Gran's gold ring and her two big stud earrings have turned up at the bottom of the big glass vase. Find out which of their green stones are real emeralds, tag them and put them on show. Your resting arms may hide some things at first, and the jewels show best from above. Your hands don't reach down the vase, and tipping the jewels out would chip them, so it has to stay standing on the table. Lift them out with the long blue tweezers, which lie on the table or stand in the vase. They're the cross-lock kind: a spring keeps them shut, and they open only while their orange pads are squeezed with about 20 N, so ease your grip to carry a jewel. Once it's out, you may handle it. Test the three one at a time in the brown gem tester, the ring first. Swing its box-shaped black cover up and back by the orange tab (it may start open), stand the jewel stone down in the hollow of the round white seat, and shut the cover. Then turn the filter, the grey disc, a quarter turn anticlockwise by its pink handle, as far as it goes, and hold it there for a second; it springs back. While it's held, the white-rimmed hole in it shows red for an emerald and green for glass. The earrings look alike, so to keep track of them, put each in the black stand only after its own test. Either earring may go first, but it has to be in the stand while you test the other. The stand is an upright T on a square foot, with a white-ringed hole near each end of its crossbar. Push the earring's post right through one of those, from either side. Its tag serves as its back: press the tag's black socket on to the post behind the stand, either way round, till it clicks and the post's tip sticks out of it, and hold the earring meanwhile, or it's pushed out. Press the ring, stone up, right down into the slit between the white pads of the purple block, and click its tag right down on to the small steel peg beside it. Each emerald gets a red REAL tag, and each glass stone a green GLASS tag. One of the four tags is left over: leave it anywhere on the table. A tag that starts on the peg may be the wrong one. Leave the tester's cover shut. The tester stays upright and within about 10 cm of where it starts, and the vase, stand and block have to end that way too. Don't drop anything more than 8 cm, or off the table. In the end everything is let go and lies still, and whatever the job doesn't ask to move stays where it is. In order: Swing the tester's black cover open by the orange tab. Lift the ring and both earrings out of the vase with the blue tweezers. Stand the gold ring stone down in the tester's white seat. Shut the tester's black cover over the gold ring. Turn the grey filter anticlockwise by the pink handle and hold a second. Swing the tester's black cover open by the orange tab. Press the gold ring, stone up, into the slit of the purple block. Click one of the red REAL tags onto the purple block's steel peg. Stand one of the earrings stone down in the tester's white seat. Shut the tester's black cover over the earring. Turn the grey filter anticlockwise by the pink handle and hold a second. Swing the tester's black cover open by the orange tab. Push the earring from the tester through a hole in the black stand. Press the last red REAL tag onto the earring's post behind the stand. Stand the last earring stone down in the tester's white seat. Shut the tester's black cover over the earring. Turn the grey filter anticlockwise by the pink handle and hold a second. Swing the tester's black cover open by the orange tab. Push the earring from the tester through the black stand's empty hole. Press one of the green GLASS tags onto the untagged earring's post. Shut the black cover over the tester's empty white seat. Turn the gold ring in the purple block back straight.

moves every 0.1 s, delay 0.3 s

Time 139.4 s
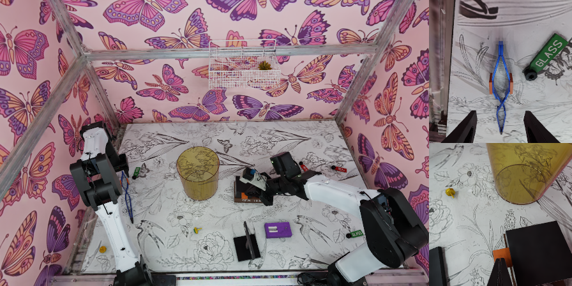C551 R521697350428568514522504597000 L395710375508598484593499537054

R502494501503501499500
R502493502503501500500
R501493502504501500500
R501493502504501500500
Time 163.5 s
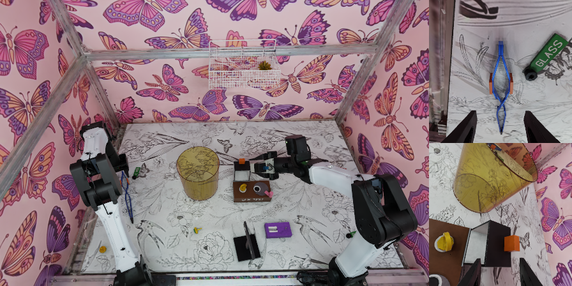C551 R526688375418548531496440580042 L395710375508598484593499537054

R519509487484525499500
R520512486483526499500
R519514484482526499500
R518517483481526499500
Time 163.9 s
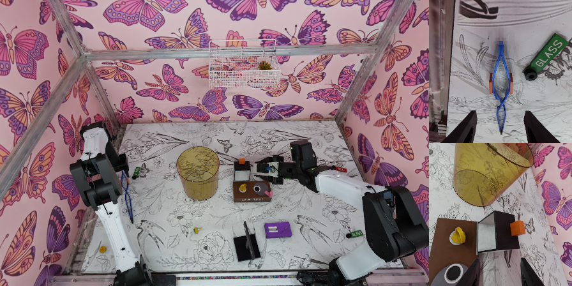C551 R532688370426553542513450586043 L395710375508598484593499537054

R517517483480527499500
R512517484480527499500
R508518485480527499500
R500519487480527498500
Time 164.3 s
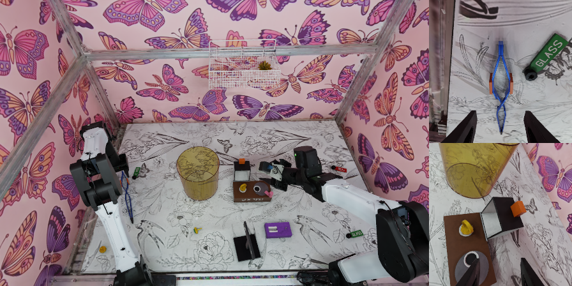C551 R536689367435558548529461587043 L395710375508598484593499537054

R496519490480528498500
R491516493481529498500
R488512499483530498500
R488513500483530498500
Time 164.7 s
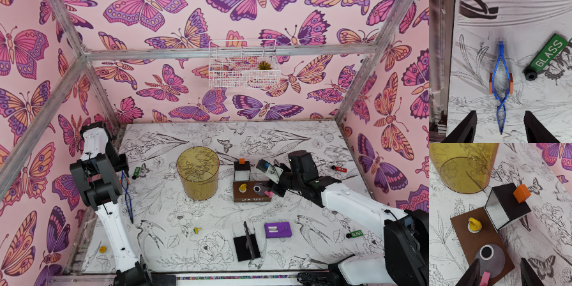C551 R535692361447569550549477584043 L395710375508598484593499537054

R489514499483530498500
R497512499487524498500
R498511499489522497500
R498511498490520497500
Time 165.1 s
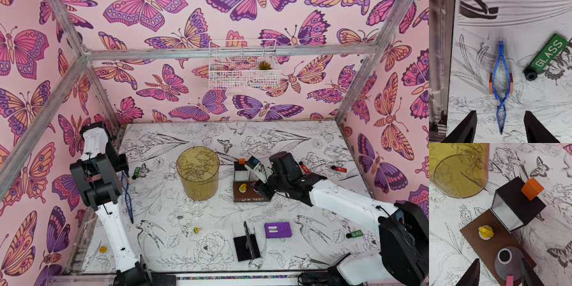C551 R528693360458577548567490574043 L395710375508598484593499537054

R494510498490518497500
R497509498493515497500
R499509498494514497500
R499509497494513497500
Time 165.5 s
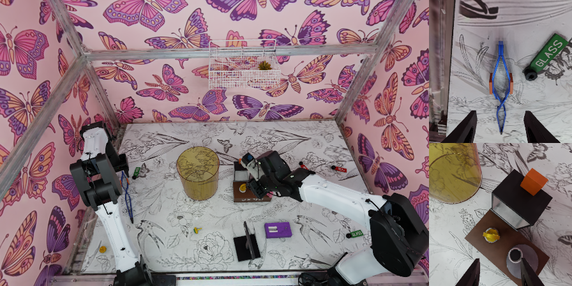C551 R525695360467582546578497563043 L395710375508598484593499537054

R496509498494513497500
R498508499495511497500
R499508499496510497500
R500507498497509497500
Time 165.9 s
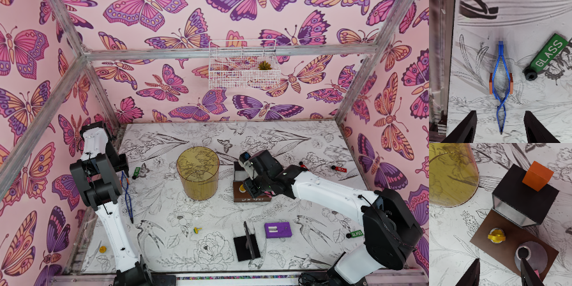C551 R524695359471585544583500556043 L395710375508598484593499537054

R500507499498507497500
R501506499499505497500
R503506500500504497500
R503505501500503496500
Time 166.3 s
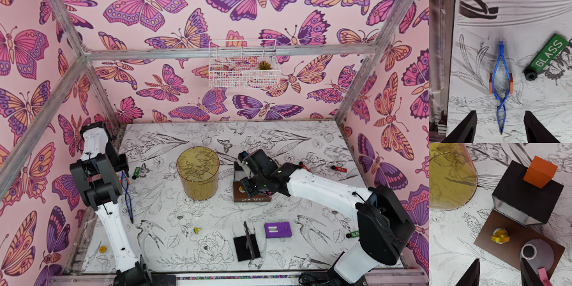C551 R522696359474587542587502549043 L395710375508598484593499537054

R502505501501503496500
R501504501501502497500
R501503500
R502501501
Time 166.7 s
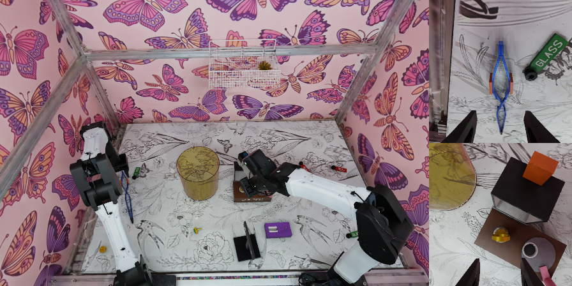C551 R522697359476588542588501547043 L395710375508598484593499537054

R501501500
hold
hold
hold
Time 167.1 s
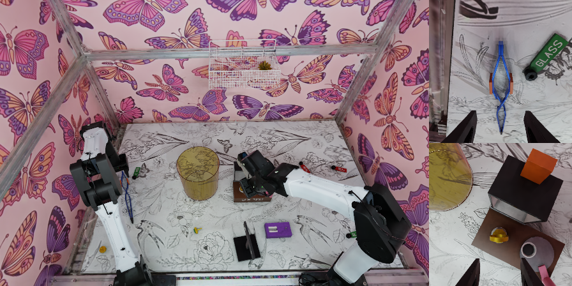C551 R523697359478588543589499546043 L395710375508598484593499537054

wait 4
R499505501
R497509503
R495514506
R494517507500500501500
R494516507
R496510506
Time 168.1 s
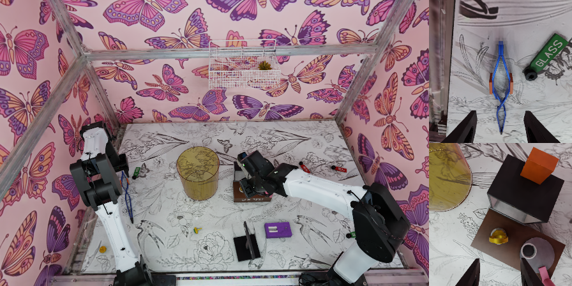C551 R522698360478588543589499546043 L395710375508598484593499537054

R496507507
R496506507
R497508506
R497509506
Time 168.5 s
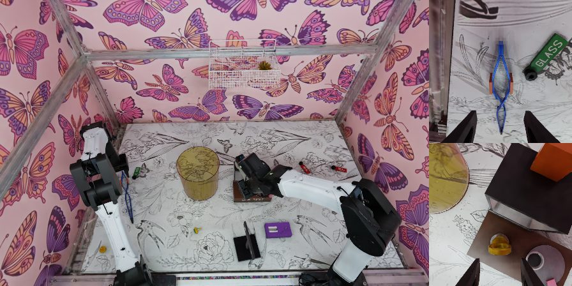C551 R521703361479588543589499546043 L395710375508598484593499537054

R498507505
R498506505
R499506504
R499504504
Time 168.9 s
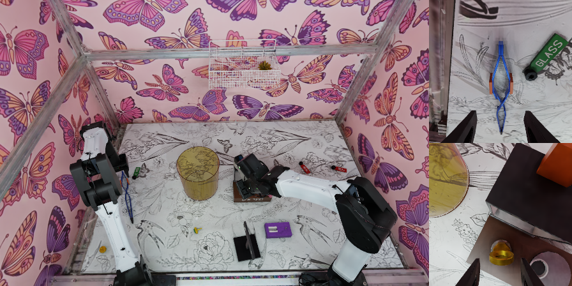C551 R520705362478588543589499546043 L395710375508598484593499537054

R500503503
R500502502
R500502501
R500502501
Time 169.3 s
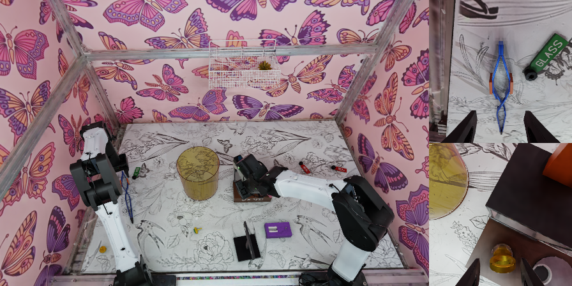C551 R519706363478587543589499546043 L395710375508598484593499537054

R500502501
R500502500
hold
hold
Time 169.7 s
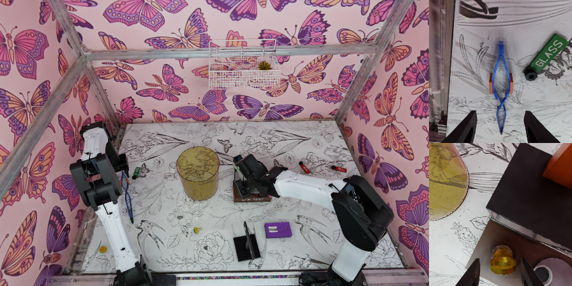C551 R519706363478587544589500546043 L395710375508598484593499537054

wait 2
R501500501500500500495
R501500501500500500495
R500500500500500500492
R500500500500500500492
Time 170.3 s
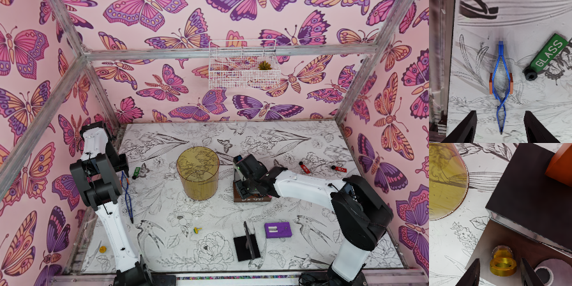C551 R519707363478587543589500546042 L395710375508598484593499537054

R500500500500500500492
R500500500500500500492
R500500500500500500492
R500500500500500500492
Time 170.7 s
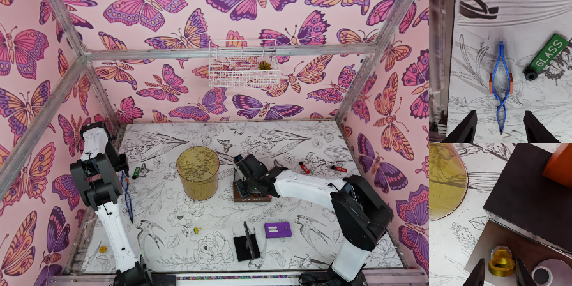C551 R519707363478587543589500546032 L395710375508598484593499537054

R500500500500500500495
R500500500500500500495
R500500500500500500506
hold
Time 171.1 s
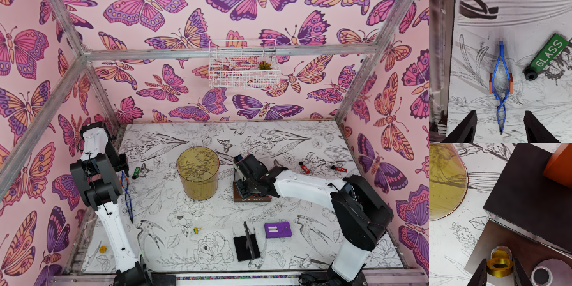C551 R519707363478587543589500546027 L395710375508598484593499537054

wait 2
R500497500 L504498498502501499495
R500495500 L508496497505503498495
R499488499500500502500 L517490493510507496495
R499482498499500503500 L524479494517510495495
R497474496498500507500 L529470497524513493495
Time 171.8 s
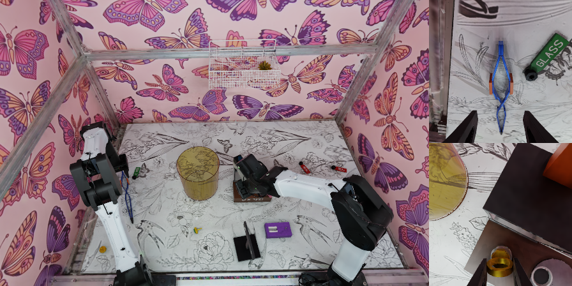C551 R519707363478587543589500546027 L396711374508598483593499537051

R495466493496500511500 L531468501528515492495
R491460491495501518500 L534471502528517491495
R488457490494502523500 L536476502528518490495
R486458489493502527500 L537477502527518490500
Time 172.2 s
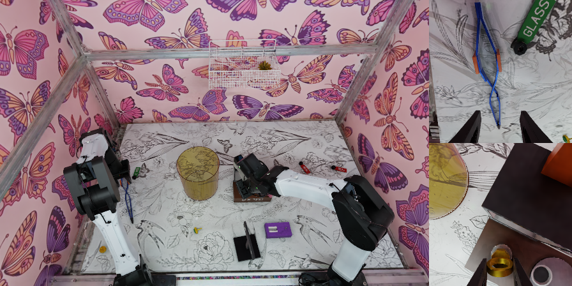C551 R520705362475588541588503547027 L403706367514599495595488528043

R486462486492502528500 L539476501528518490500
R486466484491501528500 L539473502528519490500
R484466484491501529500 L540472501528519489500
R482463486492501530500 L540472500528519489500
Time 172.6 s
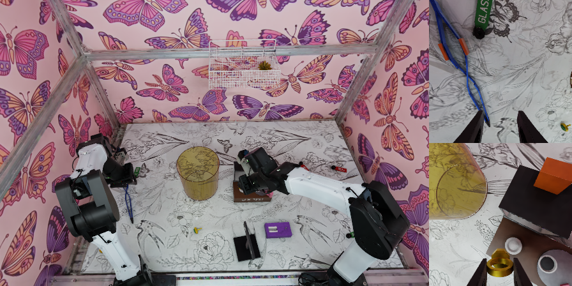C551 R518697360460584537587522545027 L412700363522597511596477513038

R482461486492501531500 L541473498528519489500
R482459487493501532500 L542472497528519489500
R482457487493501532500 L542471497528520489500
R482456488493501532500 L542470496529520489500
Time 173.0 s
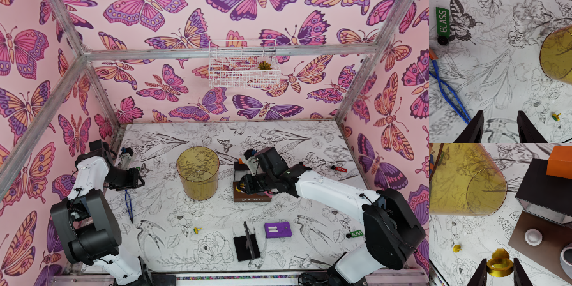C551 R515692355442576529580546539027 L422694359534590528594467493038

R482454488494500532500 L542470495528520488500
R482454488494500533500 L543470494528520488500
R483453488494500533500 L543468494529520488500
R484451489494500533500 L543469492529520488500
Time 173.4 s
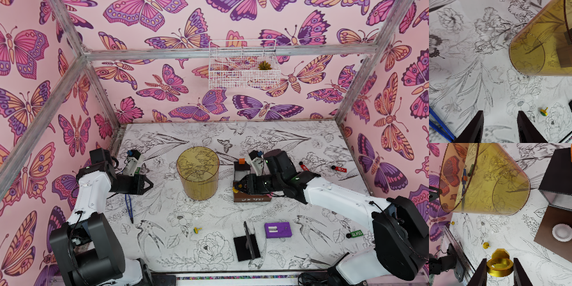C551 R512685351423559524564571530027 L435687354549577541587462468038

R485448490495500533500 L542467491529519488500
R486447489496501533500 L542467490529519488500
R486446488496501533500 L541466489529519488500
R486445487496500533500 L541466489529520488500
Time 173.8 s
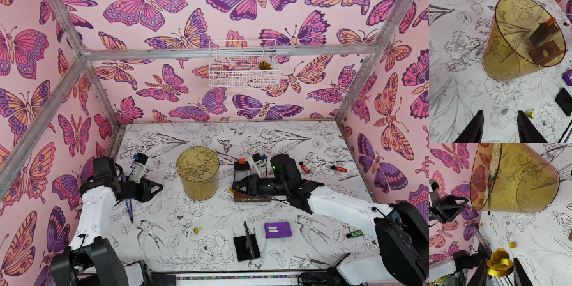C551 R508679347411540521544588520027 L446681350562562548577464447038

R486443487497500534500 L540466488529520488500
R487445486497499534500 L540466487529519488500
R488449486496500533500 L540465486528519487500
R491454488496500530500 L539463486528519487500
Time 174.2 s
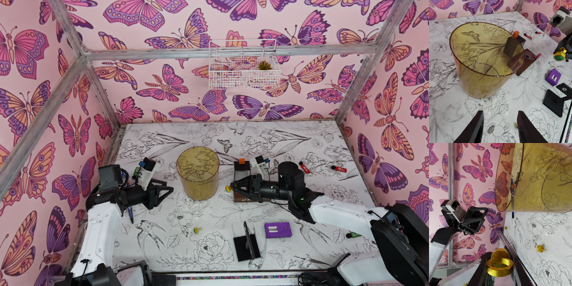C551 R505671344404517523520597511027 L457674345575544549563472428038

R494454490497501528500 L538462486528518487500
R497459494499502523500 L536462485528518488500
R499464495500503518500 L536461484529518488500
R500472497501502513500 L535461486528516489500
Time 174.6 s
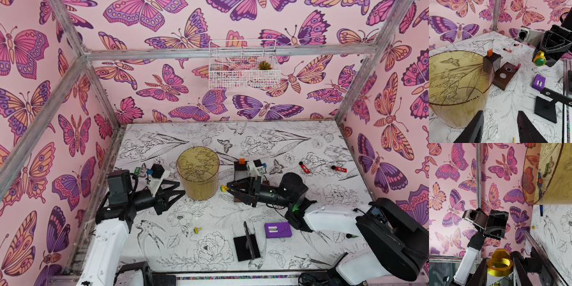C551 R502665340402498521498600504027 L468669341585528544550482415038

R501478498501502509500 L532464487526514490500
R501484499501502506500 L524468490521510491500
R501488499501501505500 L520474496517506493500
R500488499501501504500 L517480499513503495500
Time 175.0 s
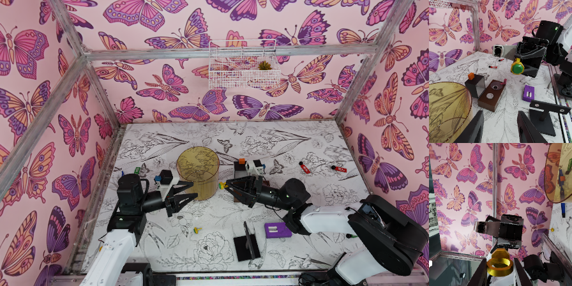C551 R501659339404485522485599502027 L479663336594511533534495406038

R500489498501501504500 L516485500510502497500
R500491499501501503500 L513488501508500497500
R500492499501501503500 L511489502508500498500
R501494500 L508489502507500498500
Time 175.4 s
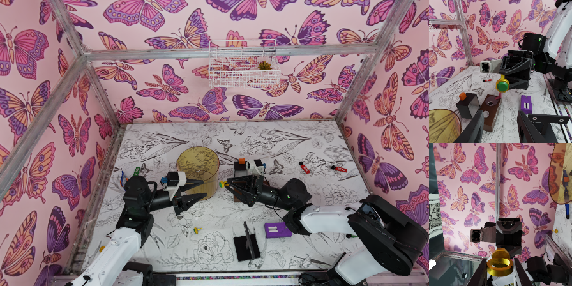C551 R501658339404482523482598502027 L486658335597502526526505403038

R500495500 L508489503507499498500
R500497500 L509488503507499498500
L510488503507500498500
L507487503507500498500
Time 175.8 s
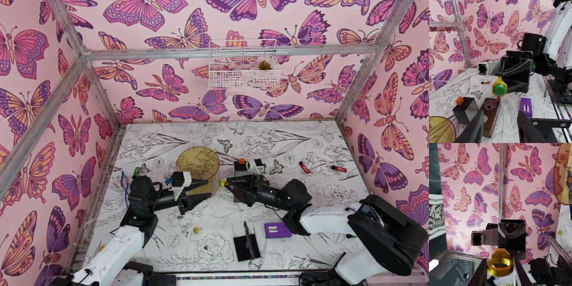C551 R501656339405480524480598503027 L489658335597501525525505403038

L504486503507500498500
L503484502508500498500
L503484501508500498500
L503485500508500498500
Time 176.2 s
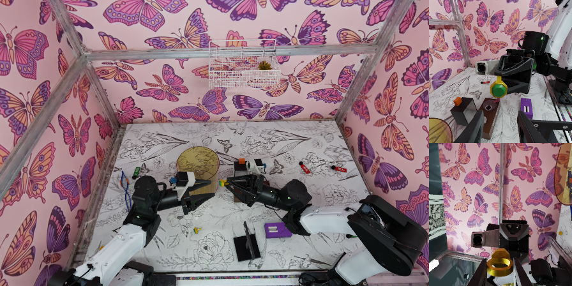C551 R501656339405480524480598503027 L491659335597502525525505403038

L503485500507500498500
L502487500506500498500
L501490500505500498500
L500495500503500499500
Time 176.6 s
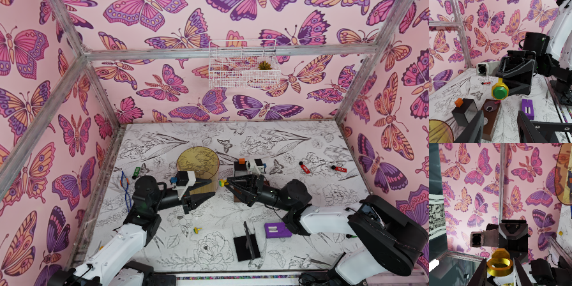C551 R501656339405480524480598503027 L492658336597501526526506404038

hold
hold
hold
hold
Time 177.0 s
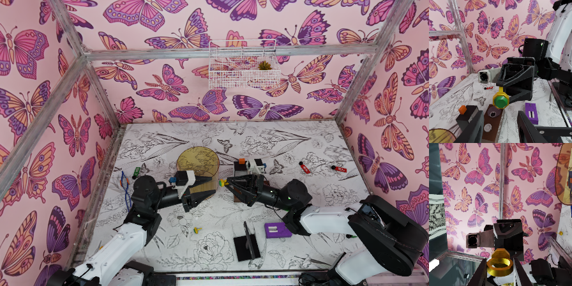C551 R501656339405480524480598503027 L492655336597498526526511404038

L504502501
L508503502
L510502503
L509501505
L508499505
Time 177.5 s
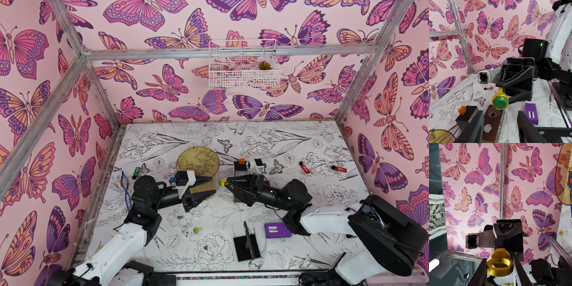C551 R501656339405480524480598503027 L493655336597498525525511404038

L507498505
L507498505
L507498505
L505499504
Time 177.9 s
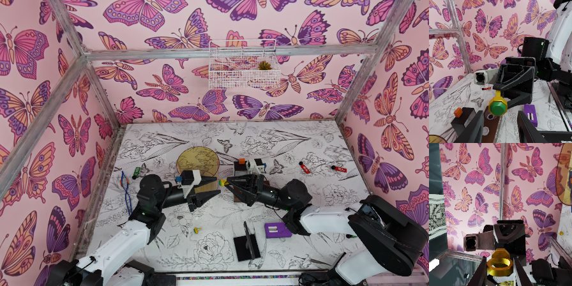C551 R501656339405480524480598503027 L496656336597499524524510404038

L502500503
L500500502
hold
hold
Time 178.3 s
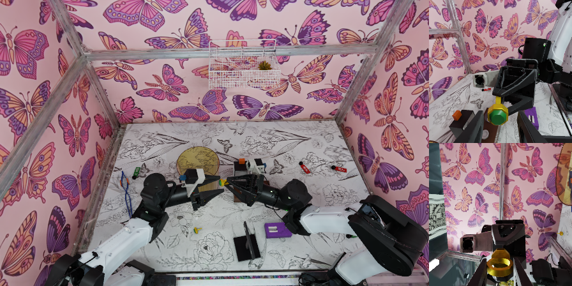C551 R501656339405480524480598503027 L498655337597498525525510404038

hold
L500500501501500500493
L500500501501500500493
L500500500501500499486
L500500500501500499486
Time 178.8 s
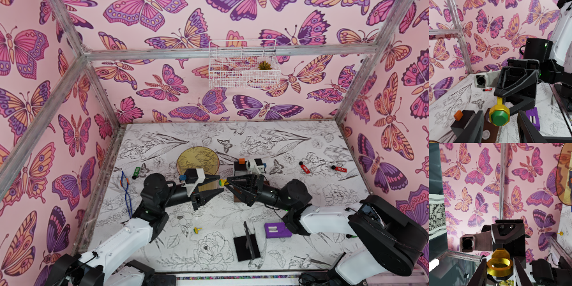C551 R501656339405480524480598503027 L498655337597498525526510404035

L499500500500500500486
L499501499499500500487
L499502499499500500493
L499502499499500500493
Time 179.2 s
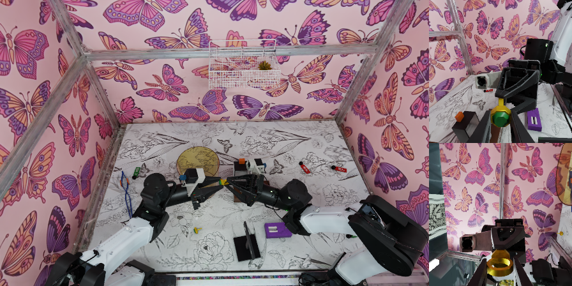C551 R501655339405480524480598503027 L498655338597497526526512404022

L499502499499500500493
hold
hold
hold
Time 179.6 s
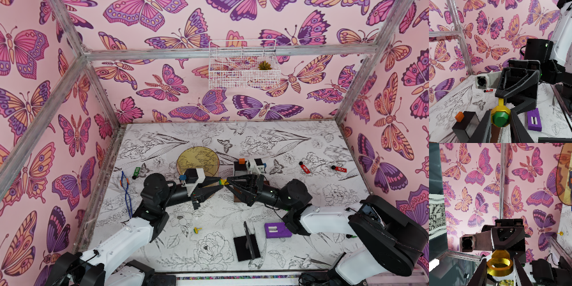C551 R501656339405480524480598503027 L498655338597497526526511404021

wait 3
R500500500500500500516
R500500500500500500516
R505501499500500500511
R510502498
R516504496
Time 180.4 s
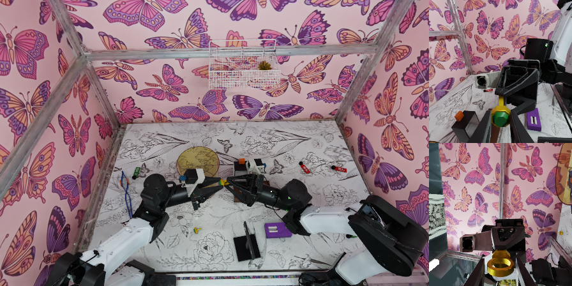C551 R501656339405480524480598503037 L498655338597497526526511404021

R519507494
R519509495
R516507495
R514505495
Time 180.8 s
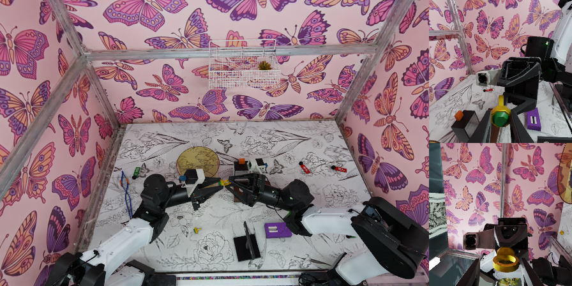C551 R504655338405480524480598504043 L498655338597498526526511404021

R513505495
R513505496
R513505496
R512505496
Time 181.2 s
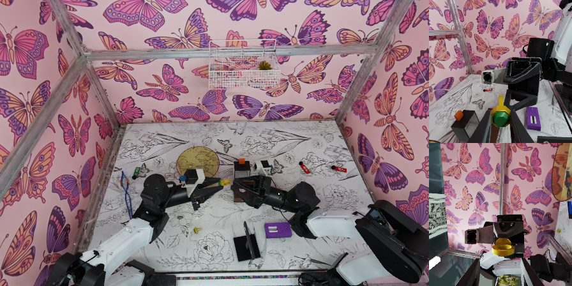C551 R507656337405480524480598504043 L498656338597498526526511404021

R509504496
R507504497
R506504498
R505504499
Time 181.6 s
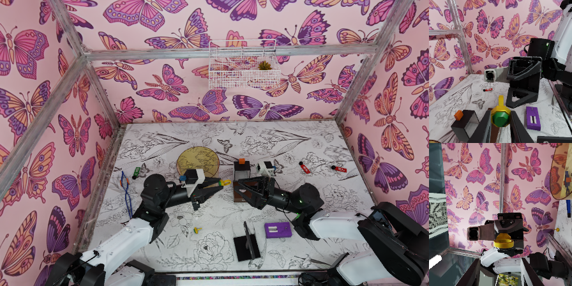C551 R509657337405480524480598504043 L498656338597498526526511404021

R505504499
R505504499
R504504499
R503501499
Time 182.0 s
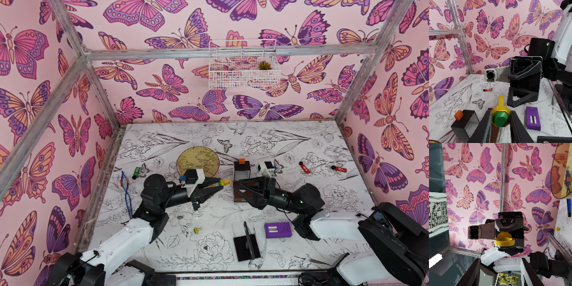C551 R510657337405479523480598504043 L498656338597498526526511404021

hold
hold
hold
hold
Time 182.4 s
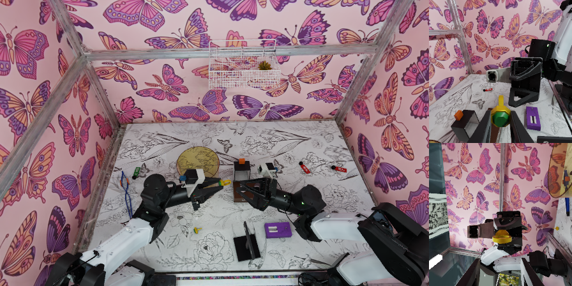C551 R511658336405480524480598503043 L498656338597498526526511404021

hold
R503504503500500497495 L504502500500500503490
R507507506501499495495 L508505499499500505490
R516514514502498488492 L516511497498501512490
R521522519503497482493 L523519494497501518490
R524525522503495478495 L526526494495501523490
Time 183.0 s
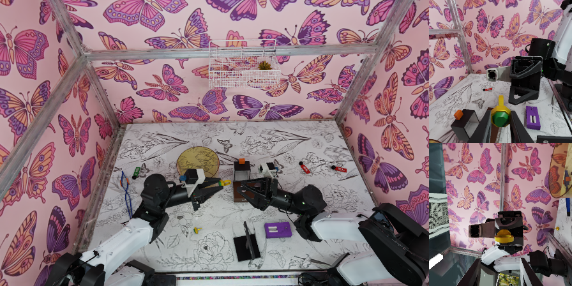C551 R512657337405480524480598503040 L498656337597499526526510404021

R523527521504492476500 L526535494494500526490
R515525513502492480500 L517535497494499522490
R516529510501491479500 L517540498493498523490
R519531511500491478500 L518541498493498524490
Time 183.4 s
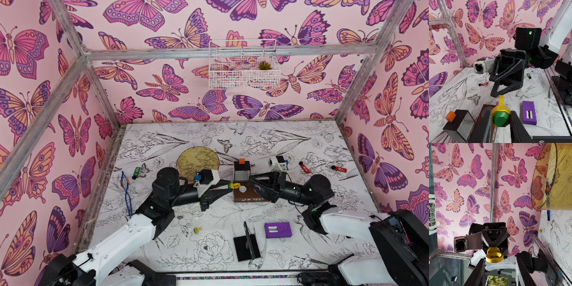C551 R522661346403495525496600508032 L507657335596515522520513403021

R518524511501493481500 L517531497495500520490
R521526511501492481500 L518530497495500521490
R522534509499491479500 L518532496495499523490
R520531508498493482500 L517528495496500520490
